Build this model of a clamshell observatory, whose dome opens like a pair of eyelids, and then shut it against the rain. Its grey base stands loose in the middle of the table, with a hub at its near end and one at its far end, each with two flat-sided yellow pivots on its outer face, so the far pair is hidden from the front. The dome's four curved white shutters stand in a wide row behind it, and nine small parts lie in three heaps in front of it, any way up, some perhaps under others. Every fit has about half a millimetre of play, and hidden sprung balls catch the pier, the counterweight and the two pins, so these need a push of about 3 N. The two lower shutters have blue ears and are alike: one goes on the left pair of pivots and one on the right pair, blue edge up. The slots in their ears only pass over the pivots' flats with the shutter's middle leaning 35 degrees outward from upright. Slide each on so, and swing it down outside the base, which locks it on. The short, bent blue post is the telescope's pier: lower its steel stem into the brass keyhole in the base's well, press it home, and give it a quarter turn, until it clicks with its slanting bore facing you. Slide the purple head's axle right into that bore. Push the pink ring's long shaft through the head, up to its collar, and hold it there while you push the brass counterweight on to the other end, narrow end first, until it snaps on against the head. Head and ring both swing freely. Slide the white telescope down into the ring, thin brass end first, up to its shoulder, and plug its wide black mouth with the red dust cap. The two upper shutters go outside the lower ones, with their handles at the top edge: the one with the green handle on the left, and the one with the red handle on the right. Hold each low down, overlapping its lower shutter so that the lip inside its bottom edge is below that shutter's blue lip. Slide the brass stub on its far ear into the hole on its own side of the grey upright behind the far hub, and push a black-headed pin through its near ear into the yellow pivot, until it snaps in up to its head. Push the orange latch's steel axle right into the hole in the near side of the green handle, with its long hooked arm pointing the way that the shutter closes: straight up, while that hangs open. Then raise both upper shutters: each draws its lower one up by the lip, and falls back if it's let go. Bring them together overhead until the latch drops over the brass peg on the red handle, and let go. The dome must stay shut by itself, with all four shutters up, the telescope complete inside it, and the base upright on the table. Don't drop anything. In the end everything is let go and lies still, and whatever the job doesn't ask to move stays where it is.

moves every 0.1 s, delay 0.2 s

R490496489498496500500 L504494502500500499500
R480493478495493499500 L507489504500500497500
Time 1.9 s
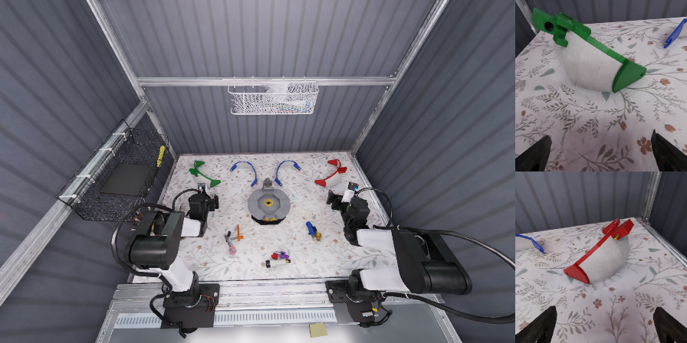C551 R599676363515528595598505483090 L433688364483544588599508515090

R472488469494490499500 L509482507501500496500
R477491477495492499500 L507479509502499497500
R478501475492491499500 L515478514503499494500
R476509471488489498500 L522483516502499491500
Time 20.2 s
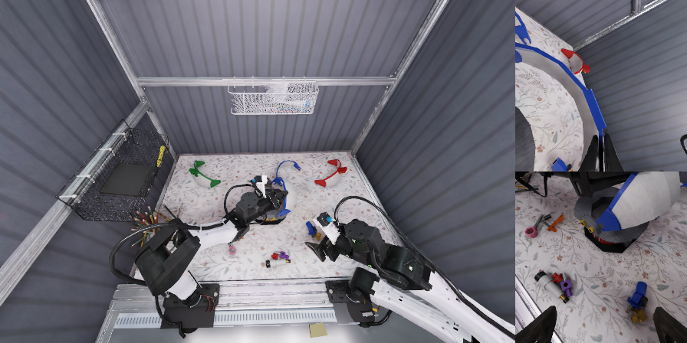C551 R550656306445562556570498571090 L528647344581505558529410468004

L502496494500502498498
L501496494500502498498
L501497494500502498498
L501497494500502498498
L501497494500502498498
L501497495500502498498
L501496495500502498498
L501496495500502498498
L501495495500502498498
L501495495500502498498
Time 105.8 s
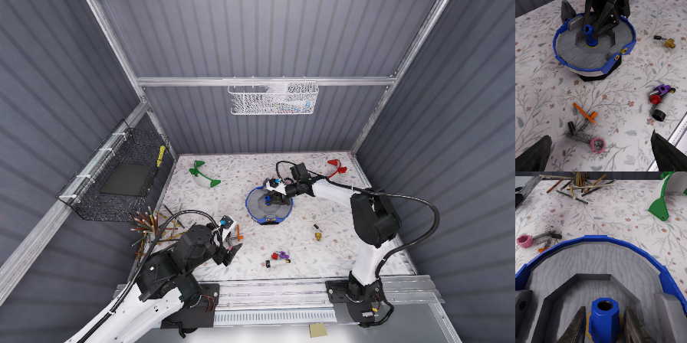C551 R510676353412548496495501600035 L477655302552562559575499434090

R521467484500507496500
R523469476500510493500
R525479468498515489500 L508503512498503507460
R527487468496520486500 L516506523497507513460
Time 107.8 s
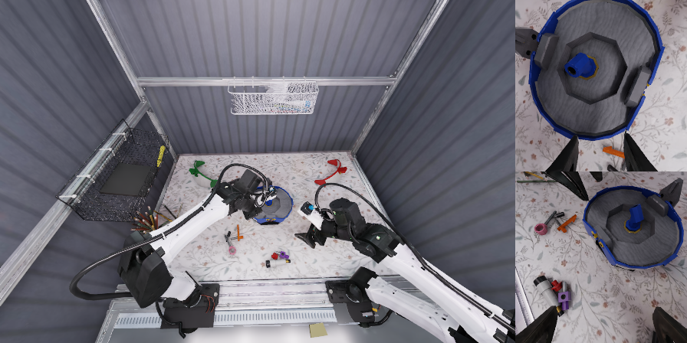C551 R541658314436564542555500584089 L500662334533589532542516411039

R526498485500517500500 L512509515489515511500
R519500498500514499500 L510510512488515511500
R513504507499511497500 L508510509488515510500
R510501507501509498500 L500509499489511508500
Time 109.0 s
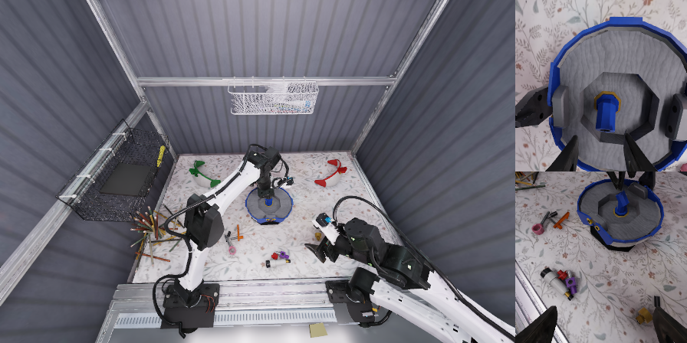C551 R549657305442563552567501574089 L512664352523597511512509401039

R504497506503504499500 L496507492491504505500
R504497505503504500500 L494507490491503504500
R504497505503504500500 L492507488492502504500
R504497505503504500500 L492506487492501503500
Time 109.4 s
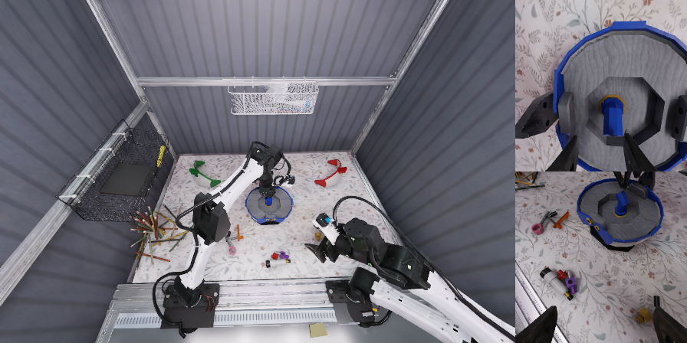C551 R549657305442563552567501574089 L514664354522597509508507401039

R504495506503504500500 L493506489493501503500
R504495506503504500500 L494505490494500503500
R504495506503504500500 L494505491494500503500
R504495505503504500500 L495505491494500502500
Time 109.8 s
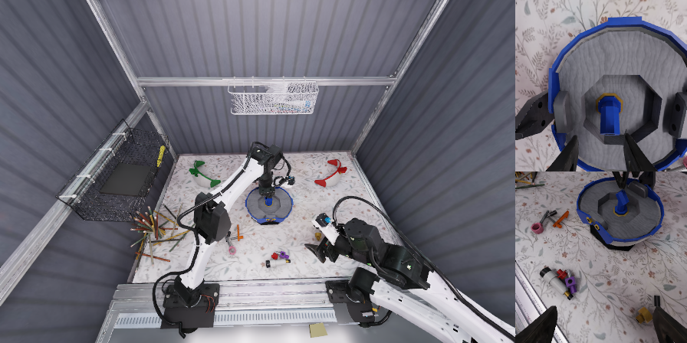C551 R549657305442563552567501574089 L513665353521598507507505400039

R503495505503504500500 L495505491494500502500
R504495506503504500500 L495506491494500502500
R504495506503504500500 L494506491494500502500
R504495506503504500500 L495506491494500502500
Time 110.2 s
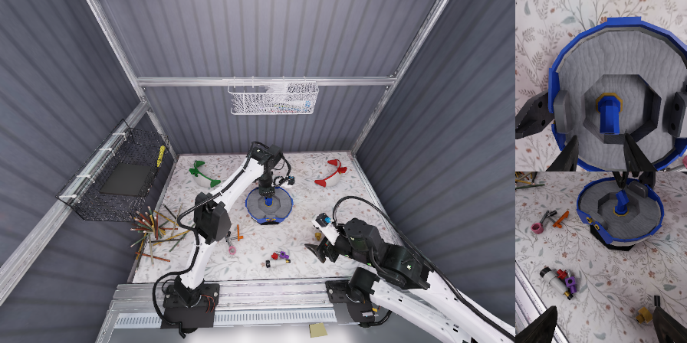C551 R549657305442563552568501574089 L513665353521598507507505400039

R503495505503504500500 L494506491494500503500
R503495505503504500500 L495506491494500503500
R504495506503504500500 L494506491494500502500
R504495506503504500500 L495506491494500502500
R504495506503504500500 L495506491494500502500
R504495505503503500500 L495506491494500503500
R503495505503503500500 L495506491494500503500
R503495505503503500500 L494506491494500502500
R503495505503503500500 L494507491494500502500
R503495505503503500500 L494507491494500503500
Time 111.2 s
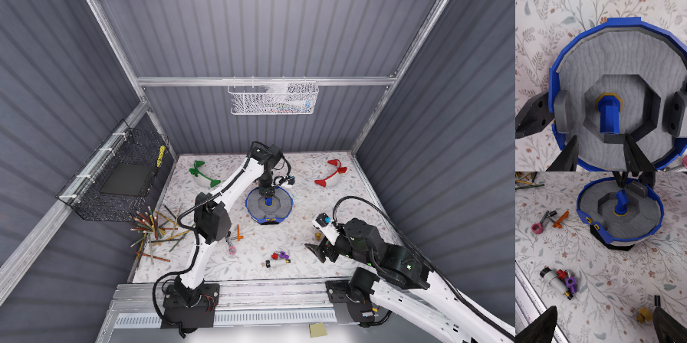C551 R549657305442563552568501574089 L513665353521598507507505400039

R503495505503503500500 L494507491494500503500
R503495505503503500500 L494507491494500503500
R503495505503503500500 L494507491494500503500
R502495504503502500500 L495507491494500503500
R501495502 L495506492495500502500
R500495502 L497504494497500501500
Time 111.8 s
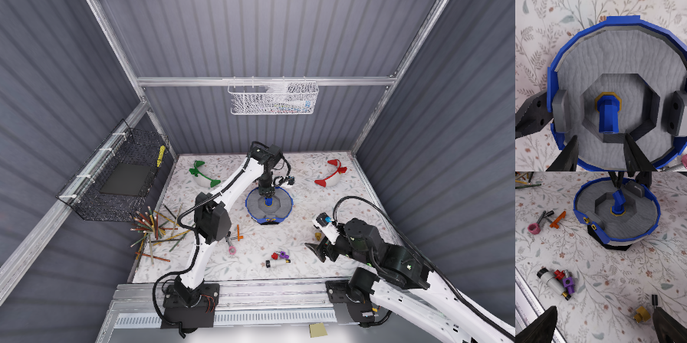C551 R550657305444563553569500572089 L513665353520598505507504400039

R500495501 L498502496
R499495501 L498502496
R499495501 L498501496
R499495500 L498501496
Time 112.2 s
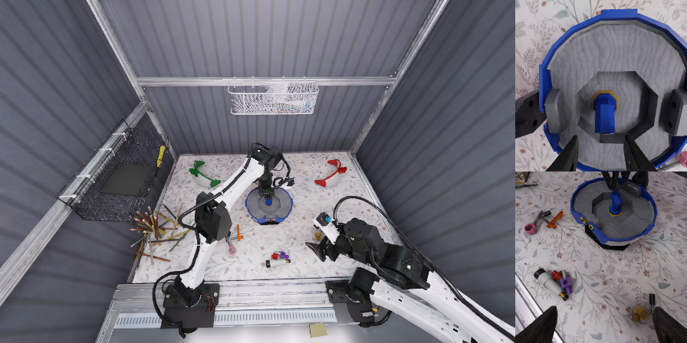C551 R551657306445563555570499572089 L512666352519598504507502400039

R499495500 L499511496
R499495500 L500518496497499501500
R499495500 L501517497
R499495500 L503512499
R498495500 L504513499
R499495500 L503514497
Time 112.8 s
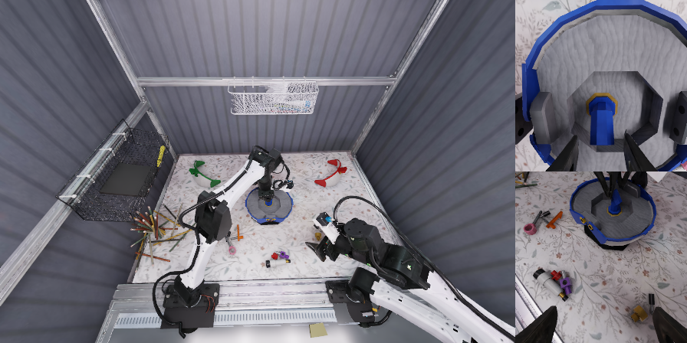C551 R551657306445563555570499572089 L512670352518598502507501400039

R499496500 L503510498
R499496500 L504508498
R498495500 L503508497
R498496500 L503507496
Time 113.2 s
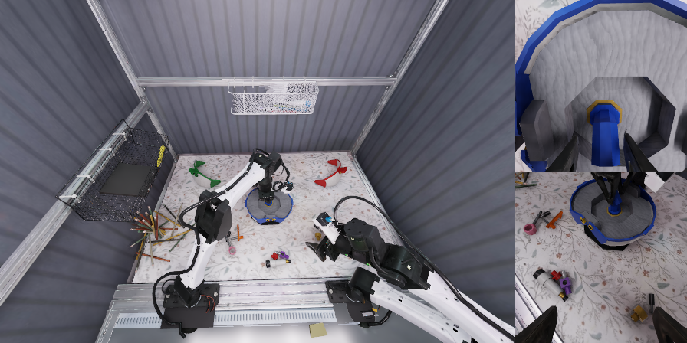C551 R551657306445563555570499572089 L512675352517598502507500400039

R498496500 L503508496
R499496500 L503507495
R499496500 L502505495
R499496500 L502502495
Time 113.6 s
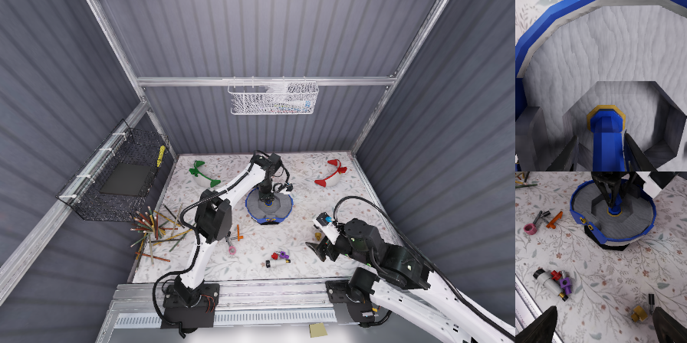C551 R551657306445563555570498572089 L512677352518598502507501400039

R499496500 L501500495
R499496500 L501499495
R499496500 L501499495
R498497501 L501498494
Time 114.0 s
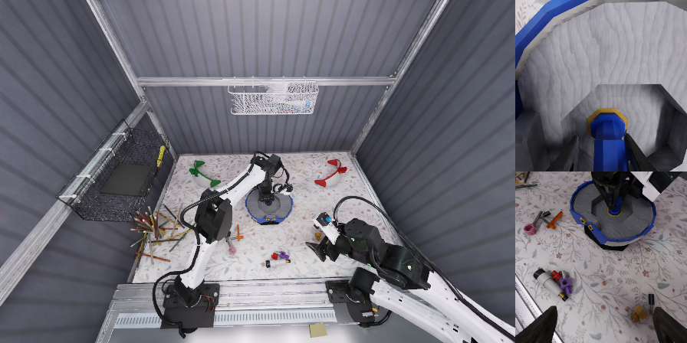C551 R551657306445563555570498572089 L513679353518598502507501400039

R498497501 L501498494
R499497501 L501498494
R499497501 L501498494
R499497501 L501498494
R499497501 L500498495
R499497501 L501497496
R499497501 L501495497
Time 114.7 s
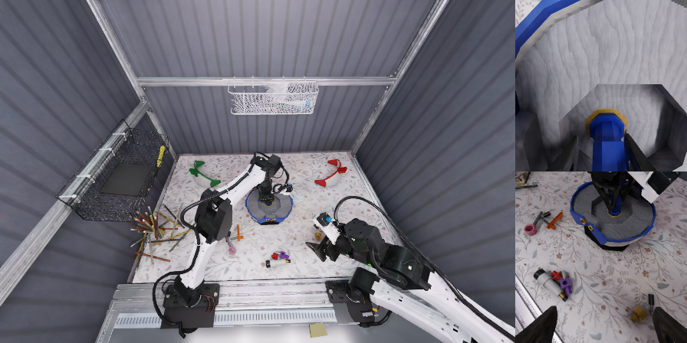C551 R551657306445563555570498572089 L512679352517598501508500400039

R499497501 L501495498
R499497501 L501495498
R499497501 L501495498
R499497501 L501495498
R499497501 L501495498
R499497501 L502494498
R499497501 L502494499
R499497501 L502494499
R499497501 L501494499
R499497501 L502494499
R499497501 L502494499
R499497501 L502494499
R499497501 L502492499
R499497501 L502491498502500498500
R499497501 L502491498
R499497501 L502491499
R499497501 L502492500
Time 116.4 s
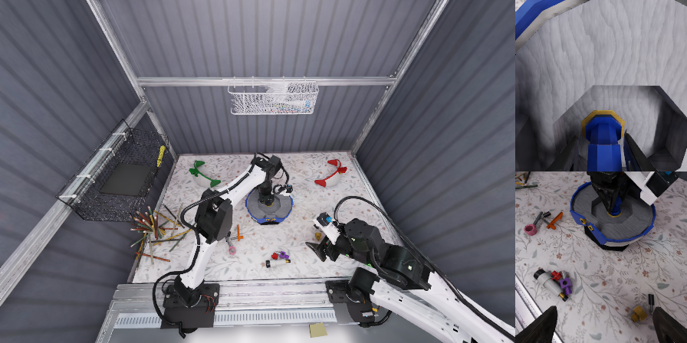C551 R551657306445563555570498572089 L512680351517599500508499400039

R499497501 L501493501501500499500
R499498501 L501494501
R499498501 L501493500
R499498501 L501493501
R499498500 L501493501
R499498500 L501493501
L501493501
L501493501
L501493501
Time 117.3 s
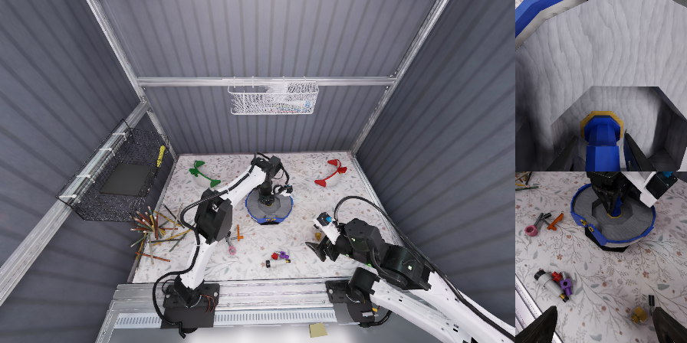C551 R550656306444562555570499572089 L513680351517598501508499400039

L501493501
L501493501
L501493501
L501493501
L501493501
L501493501
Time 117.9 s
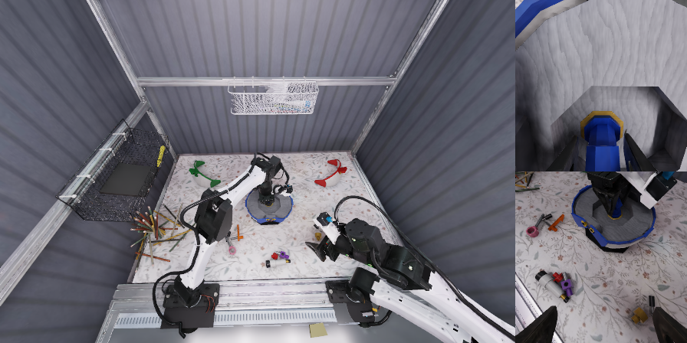C551 R550656306444562555570499572089 L513680351517598501508499400039

L501493501
L501493501
L501493501
L501493501
L501493501
L501493502
L501494502
L501495501
L500496500
L500496500
L500496500
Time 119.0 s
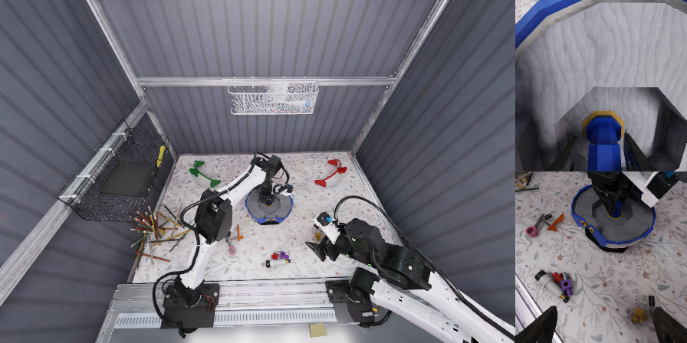C551 R550656306444562555570499572089 L513679352518598501508500400039

L500494500
L500493500502500499500
L500493500
L500495500
hold
L499502499
L499503499
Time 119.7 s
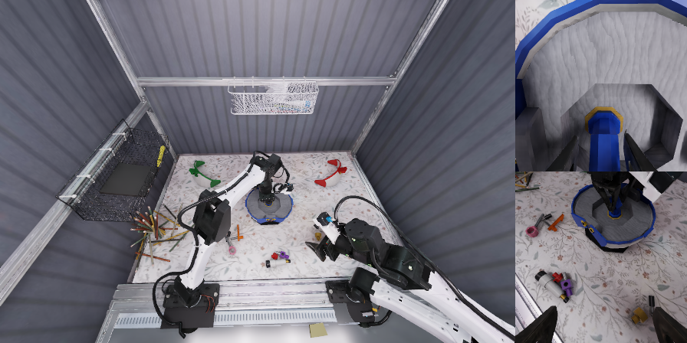C551 R550656306444562555570499572089 L513677352519598503508501400039

L499503499
L499503499
L499503499
L499503499
L499503499
L499503499
L499503499
L499503499
L499503499
L499503499
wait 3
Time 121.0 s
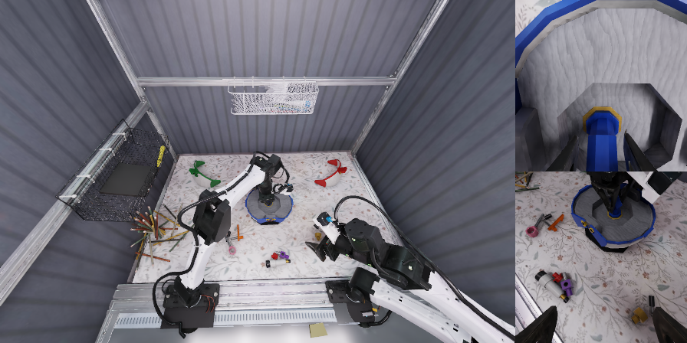C551 R550656306444562555570499572089 L513677351519598502508501400039

hold
L500501502
L500503503500500501500
L500502502
L500502502
L500502502
L500502502
L500502502
L500502502
L500503502
L500504501
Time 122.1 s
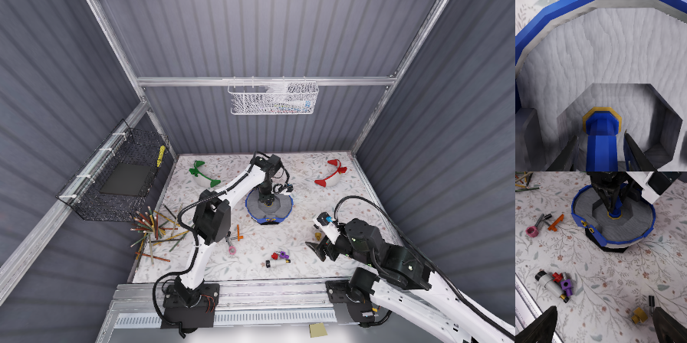C551 R550656306444562555570499572089 L513677351519598502508501400039

L499505501
L499505501
L500505501
L500505501
L500505501
L499507500
L499507500
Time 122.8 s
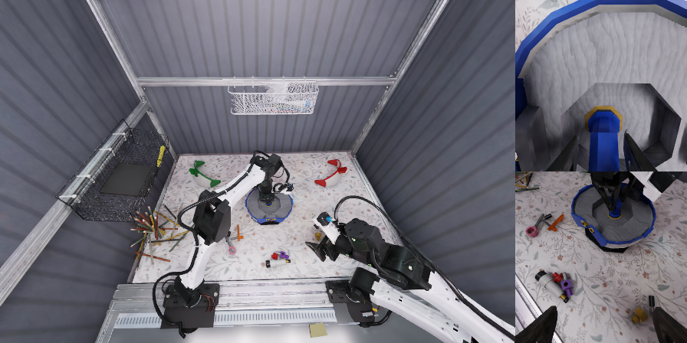C551 R550656306444562555570499572089 L513676352519598503508501400039

L499506500
L499507500
L499506500
L499506500
L499506500
L499506500
L499506500
L499505500
L499504500
L500504500
L500504500
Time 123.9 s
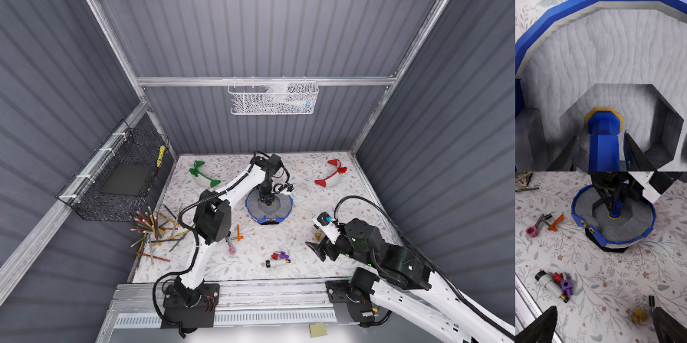C551 R550656306444562555570499572089 L513677352518598503508501400039

L499503500500500500472
L499503500500500500472
L499503500500500500484
L500503502501500500489
L500502502501500500489
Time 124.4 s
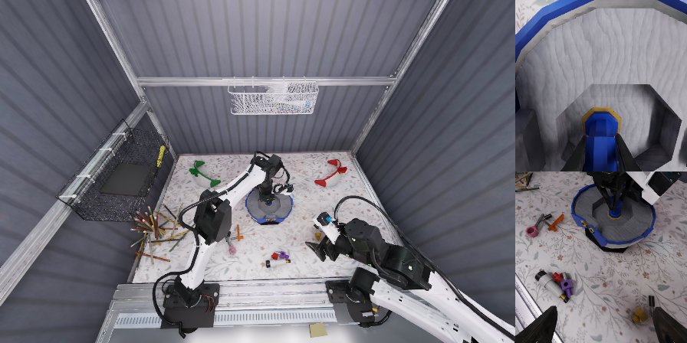C551 R550656306444562555570499572089 L513677351518598502508500400023

L499503502501500500489
L499502502
L499503502
L499502502
L499502502
L499502502
L499503502
L499503502
L499502502
L499502502
L499502502
L499502502
L500502502
L500502502
L500502502
L499502502
L499502502
L500502502
L499505500500496501490
L498507498499491502490
L496509497498487502490
L496509497498488502490
L497509497498484502490
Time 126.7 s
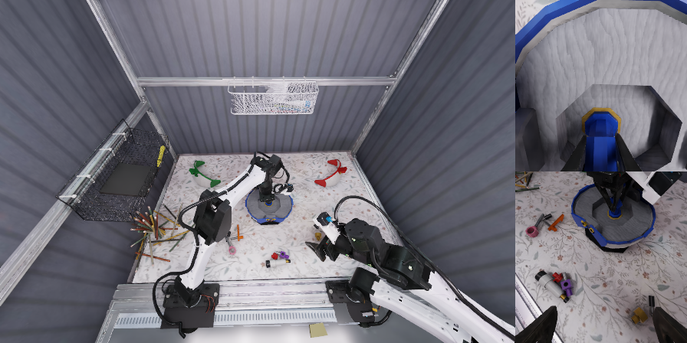C551 R550656306444562555570499572089 L513678351518598502512500401023

L497509496498480503490
L497509496498476503490
L497509496497474503490
L497509496497472502490
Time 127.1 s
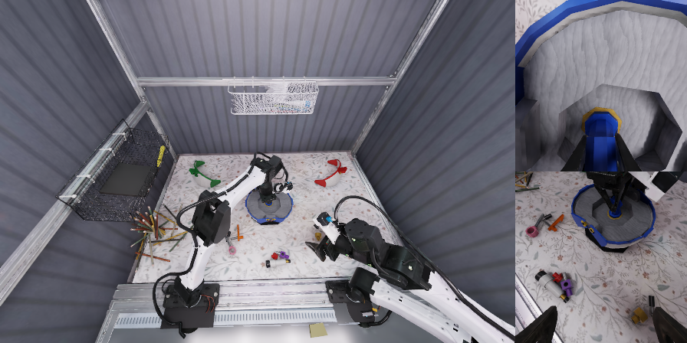C551 R550656306444562555570499572089 L513678351517598505526501403023

L497509496497472502490
L497509496498472502490
L497509496498472502490
L498509496498471502490
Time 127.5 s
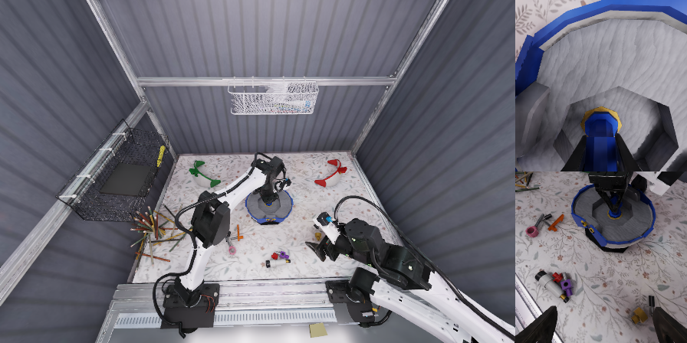C551 R550656306444562555570499572089 L513678351515598509549501413023

L498509496497471502490
L498509496497471502490
L498509496497472502490
L498509496498472502490
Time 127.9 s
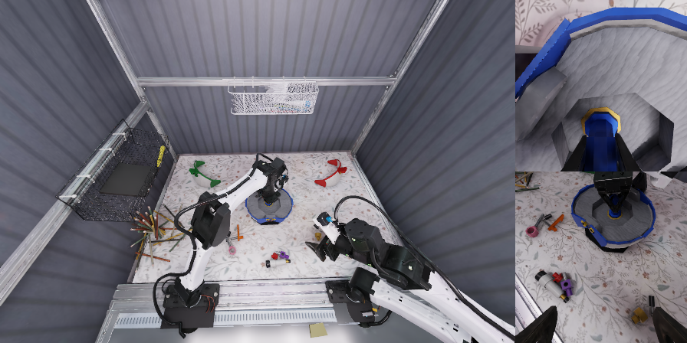C551 R550656306444562555570499572089 L513678352512598513570501428023

L498509496498472502490
L499509496497472502490
L499509496497472502490
L499509496497472502490
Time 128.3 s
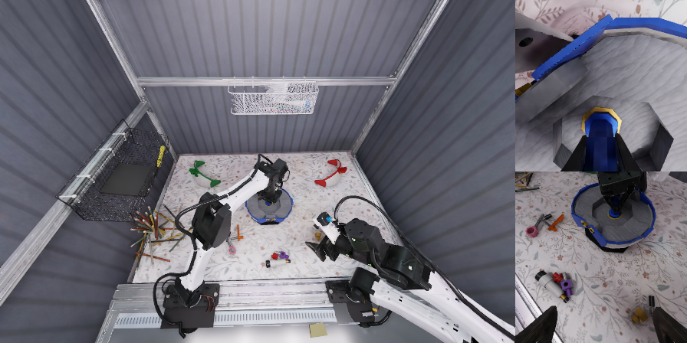C551 R550656306444562555570499572089 L513678352508598516586501448023

L499509497497472502490
L499509497497472502490
L500509497497472502490
L500509497497472502490
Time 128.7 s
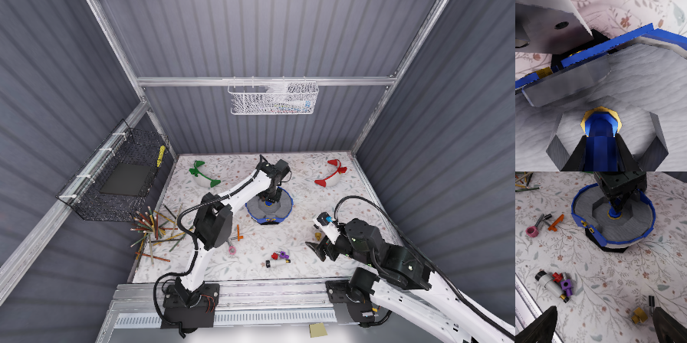C551 R550656306444562555570499572089 L513678352504598518596501472023

L500509497498472502490
L500509497498479502490
L500509497498486502490
L500509497497493502490
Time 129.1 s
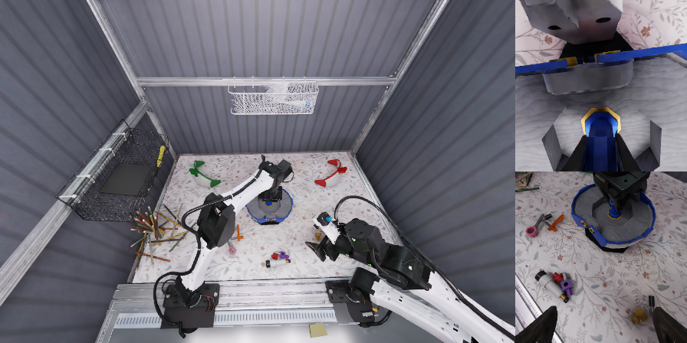C551 R550656306444562555570499572089 L513678352499598518600501497023

L500509497497496502490
L500509497497498502490
L500509497497499502490
L500509497497499502490
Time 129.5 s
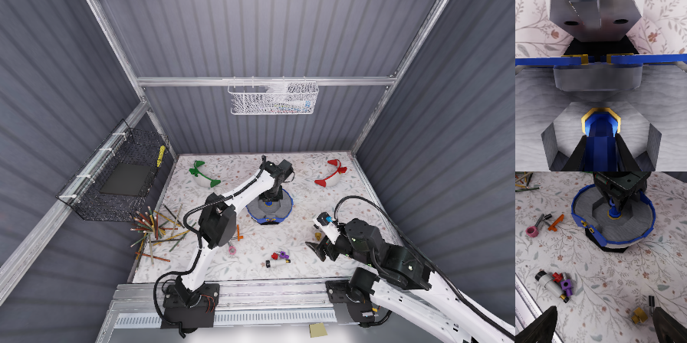C551 R550656306444562555570499572089 L513678352498598518600501505023

L500509497497499502490
L500509497498499502490
L500509497498499502490
L500509497497500502490
L500509497497500502490
L500509497497500502490
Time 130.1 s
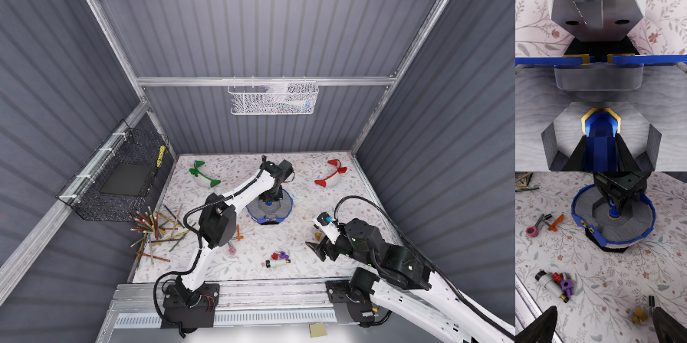C551 R550656306444562555570499572089 L513678352498598518600501506023

L500509497497500502490
L500509497497500502490
L500509497497500502490
L500509497
L500509497
L500508497
L500504498499500500490
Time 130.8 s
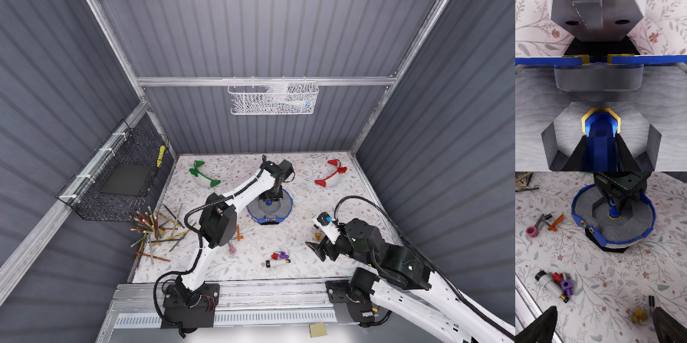C551 R550656306444562555570499572089 L513678352497598517600502506023

L500499500500500500490
L500499500500500500514
L500500500500500500512
L500499500500500500509
L500497500
L501495500
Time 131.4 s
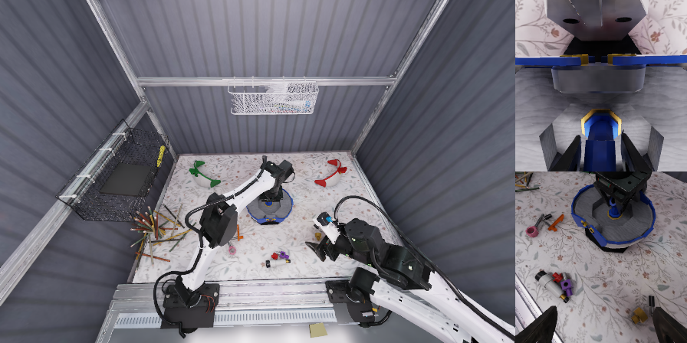C551 R550656306444562555570499572089 L513679352497599517600502506034

L500495500
L500495500
L500495500
R497514496499496495460 L500486499
R493528491499492490460 L500476498
R493532491498492489460 L501475498
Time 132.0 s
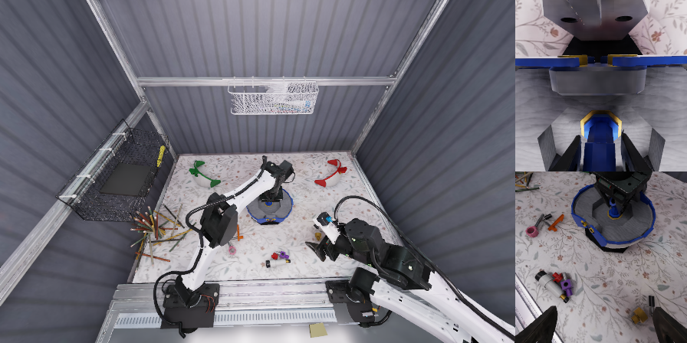C551 R550656306444562555570499572080 L513679352497599517600502506034

R494542490499491486475 L498473494501501499500
R495544490500490484484 L494475489500502500500
R496537492501491486500 L493478489
R496539492502491485500 L489473483503505497500
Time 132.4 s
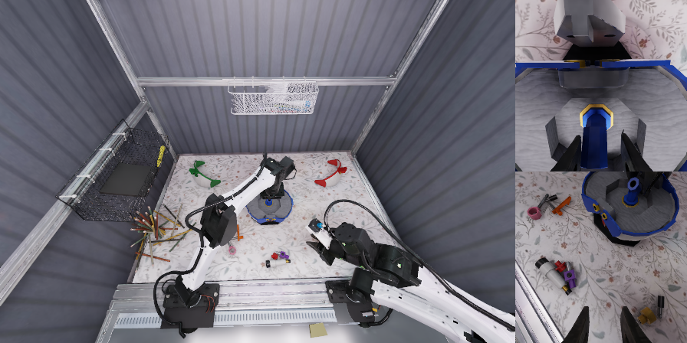C551 R547664302445568548562494579028 L514674353498598519600501506034

R495540492503490485500 L485469478507509494500
R497536493502491488500 L486467479508509493500
R497538493503492487500 L484465478512512490500
R496538494504492488500 L478471475513514491500
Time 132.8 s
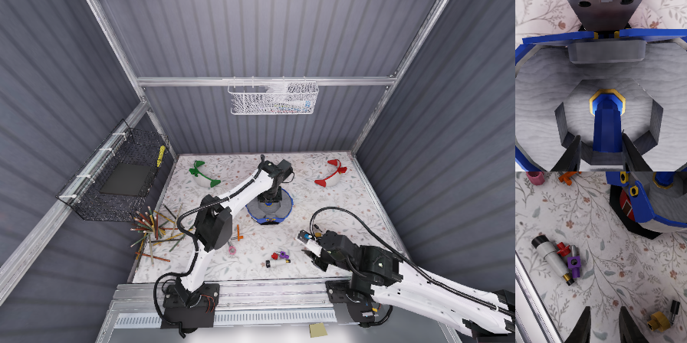C551 R544675298450576542550485585026 L511673347499598518600501502034

R496532494503493490500 L482479481511512492500
R497533497503495491500 L487476484515514490500
R495531500503497494500 L490476484517516487500
R497527499503498496500 L489482484514514490500
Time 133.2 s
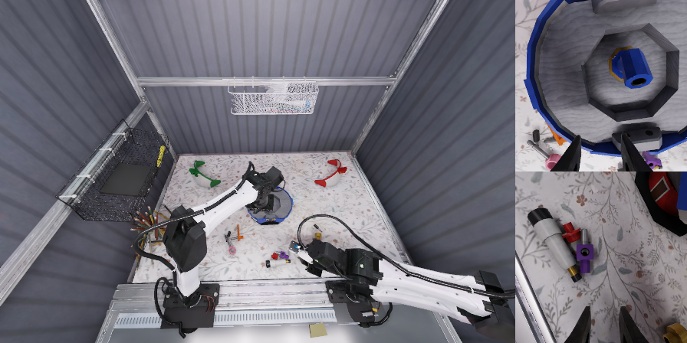C551 R541685296456581539540479589026 L503668337505597524600497491034

R500517500502499498500 L489476484516515489540
R503508502 L490476484518517488540
R504504502 L490482484515514491539
R506505501 L489479482516515491518
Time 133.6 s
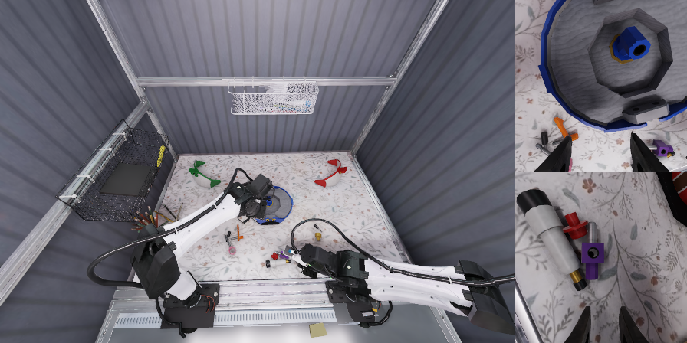C551 R539692295458582538536476590026 L498666331514594532598492480051

R508507500 L490478481519516490510
R509508500500501497500 L492484483515514492500
R509508500500501497500 L490480480517515491500
R510508500500501496500 L490478481519516491500
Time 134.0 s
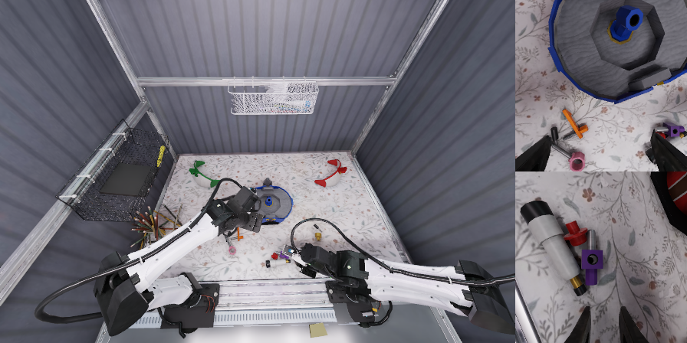C551 R538691296456581539536476590026 L491664321525588541593490465089

R510508499500501496500 L491484483516513493500
R510508500500501496500 L491482483516513493500
R510508499500500496500 L494483485516513493500
R510508499500500496500 L491487482515513494500
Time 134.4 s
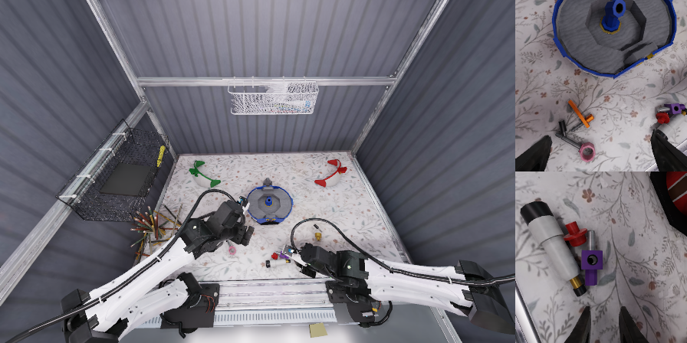C551 R538691296456581539536476590026 L485661313534581548588491453089

R510508499500501496500 L496486488513510495500
R510508499500501496500 L498486491512509495500
R510508499500501496500 L498490491510508496500
R509508499500500496500 L496493491509508497500
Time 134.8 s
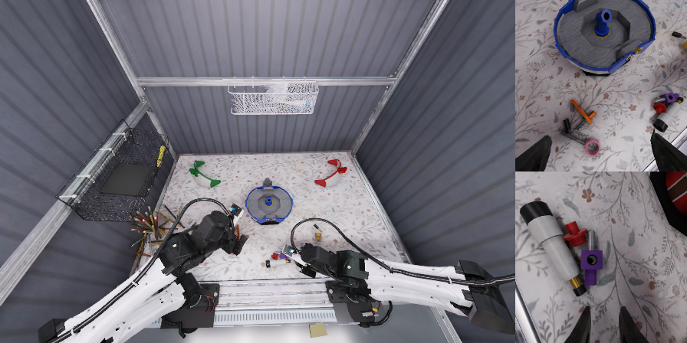C551 R538691296456581539536476590026 L481658308542573554583493444089

R509508499500500496500 L497491492509507497500
R509508499500500497500 L498489492509507497500
R509508498500500497500 L498491493508506497500
R509508498500500497500 L497494493507506498500
